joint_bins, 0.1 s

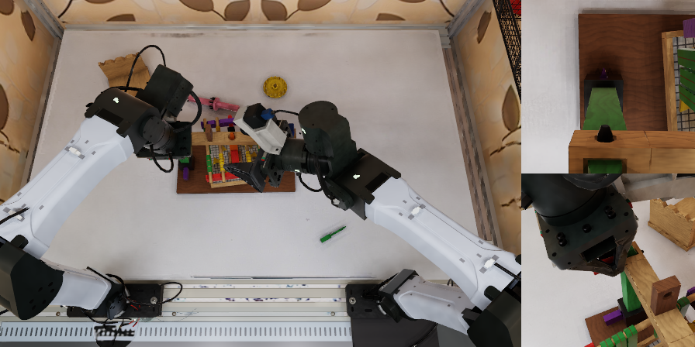R joints 39 79 56 -4 -31 -7, 263 24 254, 26 89 -38, 94 -33 -12, 81. L joints -28 93 81 -66 -6 -29, 305 164 167, 24 0 -97, 2 -100 1, 23. Camera 7 -18 856, 33 0 -94, 0 -100 0

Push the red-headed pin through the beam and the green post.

126 135 147 110 132 127 204 128 128 132 122 128 128 56
